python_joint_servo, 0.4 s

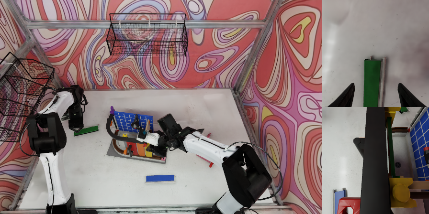R joints 38 91 57 -23 -27 -35, 262 -8 115, 12 67 -73, 99 -17 0, 10. L joints 5 131 111 -73 -14 -103, 427 385 58, -8 24 -97, 95 31 0, 63. Camera -120 -59 872, 64 -1 -77, -1 -100 0
right.servo_j([0.664, 1.596, 1.003, -0.395, -0.479, -0.606])
right.gripper.move(0.010)
left.servo_j([0.089, 2.290, 1.935, -1.271, -0.248, -1.792])
left.gripper.move(0.063)

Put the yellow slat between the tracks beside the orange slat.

right.servo_j([0.669, 1.607, 1.027, -0.427, -0.459, -0.608])
right.gripper.move(0.009)
left.gripper.move(0.064)
